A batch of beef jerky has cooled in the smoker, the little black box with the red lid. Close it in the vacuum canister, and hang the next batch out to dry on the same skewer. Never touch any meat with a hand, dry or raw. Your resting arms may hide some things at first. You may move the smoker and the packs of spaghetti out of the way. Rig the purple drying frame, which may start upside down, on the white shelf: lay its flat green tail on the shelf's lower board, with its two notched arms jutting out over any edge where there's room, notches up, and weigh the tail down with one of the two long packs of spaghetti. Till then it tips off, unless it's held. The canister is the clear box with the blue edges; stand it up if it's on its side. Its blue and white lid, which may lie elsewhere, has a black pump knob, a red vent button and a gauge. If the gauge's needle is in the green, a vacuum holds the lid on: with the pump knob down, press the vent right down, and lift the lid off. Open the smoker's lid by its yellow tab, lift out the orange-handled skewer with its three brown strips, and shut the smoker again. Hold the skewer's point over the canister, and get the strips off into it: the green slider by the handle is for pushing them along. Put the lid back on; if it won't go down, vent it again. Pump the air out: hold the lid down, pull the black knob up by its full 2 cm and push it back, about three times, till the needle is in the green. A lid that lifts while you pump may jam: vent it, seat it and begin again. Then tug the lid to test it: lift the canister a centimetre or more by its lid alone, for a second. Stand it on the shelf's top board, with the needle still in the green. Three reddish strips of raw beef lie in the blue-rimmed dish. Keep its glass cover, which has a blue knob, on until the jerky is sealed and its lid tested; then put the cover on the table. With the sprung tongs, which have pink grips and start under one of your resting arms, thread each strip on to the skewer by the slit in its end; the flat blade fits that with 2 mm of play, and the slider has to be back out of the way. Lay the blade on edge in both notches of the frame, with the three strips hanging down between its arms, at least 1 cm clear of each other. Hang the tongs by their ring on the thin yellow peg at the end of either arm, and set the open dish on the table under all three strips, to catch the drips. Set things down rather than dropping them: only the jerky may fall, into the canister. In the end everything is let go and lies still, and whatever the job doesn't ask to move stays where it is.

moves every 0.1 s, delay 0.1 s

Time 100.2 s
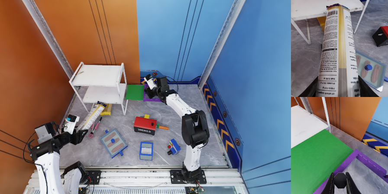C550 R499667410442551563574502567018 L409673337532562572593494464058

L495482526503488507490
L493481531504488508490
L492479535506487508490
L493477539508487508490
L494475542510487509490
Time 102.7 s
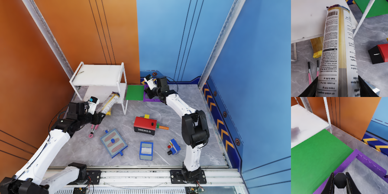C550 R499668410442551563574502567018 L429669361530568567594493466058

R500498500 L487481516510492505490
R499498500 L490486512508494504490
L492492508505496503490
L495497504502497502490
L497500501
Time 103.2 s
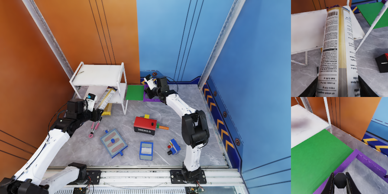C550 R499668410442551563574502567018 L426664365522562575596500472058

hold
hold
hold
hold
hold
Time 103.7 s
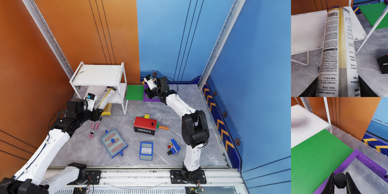C550 R499668410442551563574502567018 L425664366521562575596501473058

hold
hold
L500502499
L500502499
L500502499
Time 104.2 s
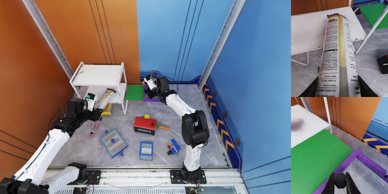C550 R499668410442551563574502567018 L425664366521562576596501473058

L500502499
L500502499
L500502499
L500502499501498500490
L500502499503497499490
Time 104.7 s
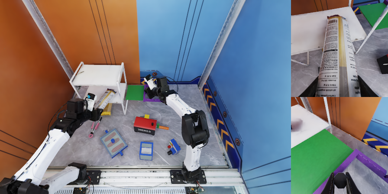C550 R499668410442551563574502567018 L425664366521562576596501473058

R493498501 L500501499505493499490
R487498501 L498501500508490498490
R474498503 L496501500511488498490
R465500505 L494500501512486498490
R461506508499502500490 L492498503513484498490
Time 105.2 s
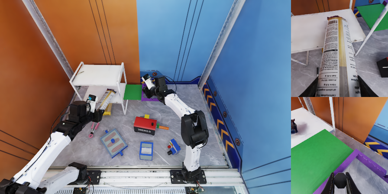C550 R494664410439548563572500569018 L427665365518558579598501478058

R461514509497503500490 L491495504514484498490
R464519510495504499490 L490493505513485498490
R467517511496505499490 L488493505512486498490
R480515510496505499490 L488493504510488498490
R484517507496505498490 L489495503508491499490
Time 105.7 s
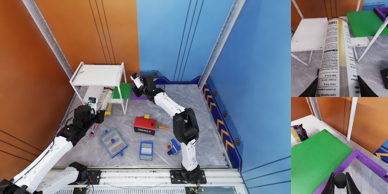C550 R475663411436546562570500572018 L427665365509550586599501489057

R487519507495506498490 L490496501506493500490
R485521508495506498490 L492498501505495500490
R487523506494505497490 L493499500504496500490
R489526504494504497490 L496499500503497500490
R493526504494504497490 L499497501
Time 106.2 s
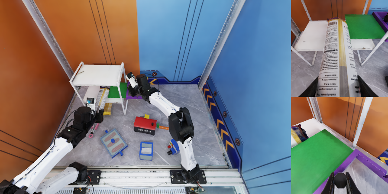C550 R468663412437545563571500571018 L425665365503547588600501496057

R495527504495504497490 L501496501
R495526504495504497490 L502496501
R494525503496503498490 L502498500
R495523504496504498490 L501502500
R498521505497504499490 L500504499
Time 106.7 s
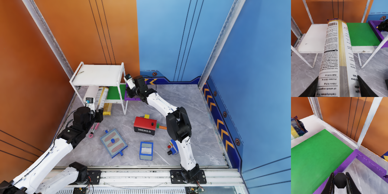C550 R465667411438547562571500571018 L425663366502543590600501497057

R500519506497504499490 L500505499
R501517507498504499490 L500505499
R502516507498504499490 L500505499
R502516507498504499490 L499504499
R502516506498504499490 L499504499
R502516506498504499490 L499504499
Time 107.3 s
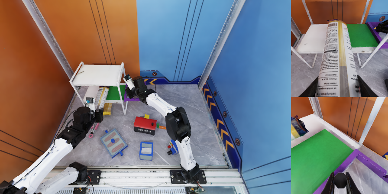C550 R465668411438548562571501570018 L425663366503543590600500496057

R502515505498503499490 L499504499
R501512503498502499490 L499504499
R501507501 L499504499
L499503499
L500503500
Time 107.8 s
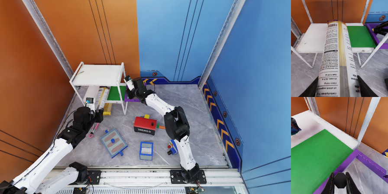C550 R465672413440549563573501568018 L425663366503544590600500496057

hold
hold
hold
L510501505503500500490
L521501510505500500490
L530500515508500499490
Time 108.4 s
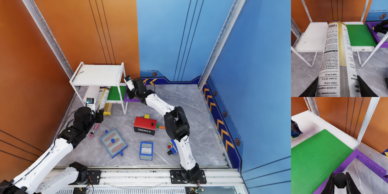C550 R465672413440549563573501568018 L426665366503545589600501496057

L531494519511499498490
L525487525514496497490
L519485529514495497490
L511485535513494496490
L505485539511494496490
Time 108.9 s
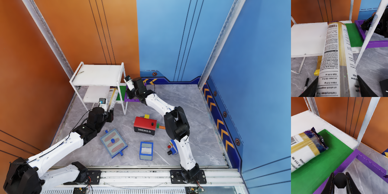C550 R465672413440549563573501568018 L439670372507542591600503491057

L502484541510495497490
L500483541508496497490
L499482531507497498490
L500485526506499498490
L502488522506500499490
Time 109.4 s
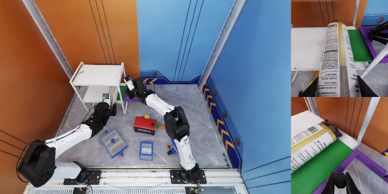C550 R465672413440549563573501568018 L440673384503538592600502496057

L502490522505501499490
L502489518504501499490
L502492513503501499490
L502494510
L502497509
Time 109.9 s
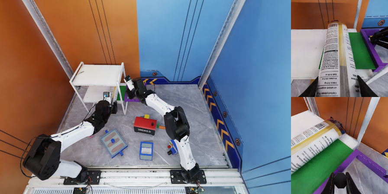C550 R465672413440549563573501568018 L440674389503536593600501496057

L501499508
L501501507501501500490
L501504506
L500504505
L500504504
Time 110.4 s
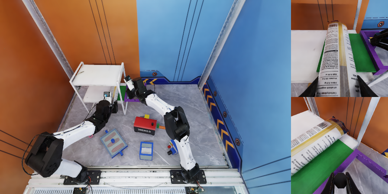C550 R465672413440549563573501568018 L441674390504535594600500496057

L499504502
L499503502
L499504502
L499503502
L499503501
L499503501
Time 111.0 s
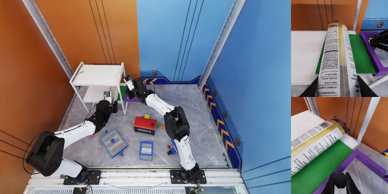C550 R465672413440549563573501568018 L441674391505534594600499495057

L499504500
L499503500
L499504500
L499504500
L499503499
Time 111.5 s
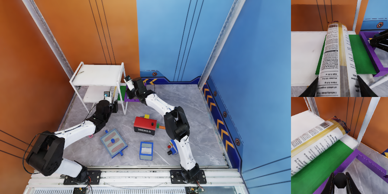C550 R465672413440549563573501568018 L441674391505534594600500495057

L499503499
L499503499
L499503499
L499503499498499501536
L499503499498499501536
L499503499498499501531
L499507498497500501500
L499509497496500502500
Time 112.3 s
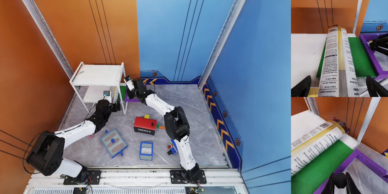C550 R465672413440549563573500568018 L441673392505532595600499495092

L499509497496500502500
L500509497496500502500
L500503489495500501500
L500496481494500501500
R500500499499500500535 L501486470493500500500
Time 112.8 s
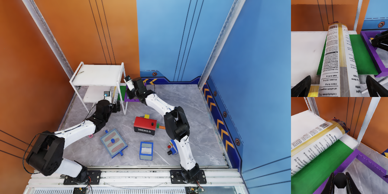C550 R465672413440549563573500568018 L440675391503535593600501496092

R500500499499500500535 L501475462493500499500
R500500500500500499529 L503476463493500499500
R508494498503501498500 L503486466492499499500
R514488493504502497500 L503499469491499500500
R522482483504501497500 L504507471490499501500
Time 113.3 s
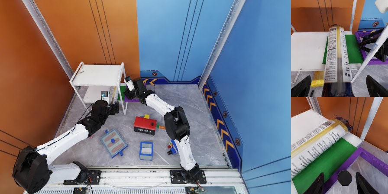C550 R465672411438551560572505569052 L442665380505540592600500495092

R526476478504500496500 L505505473492499501500
R522480483504500496500 L503501480494498500500
R520487487503499494500 L503498479495498499500
R519498490501498492500 L504497478495498499500
R521507488498496489507 L506497473495498499500
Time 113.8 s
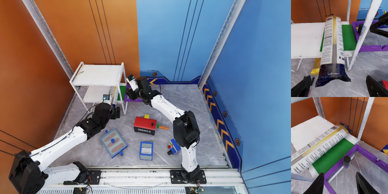C550 R471661401437549561571505570052 L445666372505548588600502494092

R522507485497496488507 L507496472495498499500
R524503481497494487509 L509498466493498499500
R525500478498493487505 L511500461491497499500
R521503483499494489500 L507501468492497500500
R520506485498495489506 L506504467492496500500
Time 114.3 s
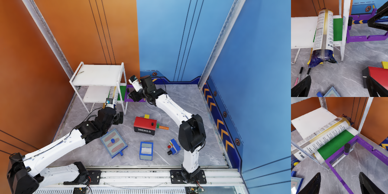C550 R478658394438556555568502574063 L452664361508553584600501490092

R519511485497494488506 L507507464491495501500
R521513483496494487500 L511508459490495502500
R518511488498495489500 L507507468492496502500
R518507487499494489507 L505513471491495503500
R519507485499493489507 L506518469490494504500
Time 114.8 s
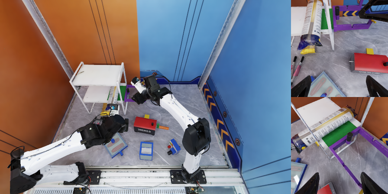C550 R483657387440563549564501577069 L460663348510560579599498489092

R521509482497492487500 L513517464489495504500
R518508487498494489500 L509514471491496504500
R517509487498494489507 L506516473492495504505
R516508488499493489507 L507518472492495504505
R518508487499492489500 L514520468491495505500
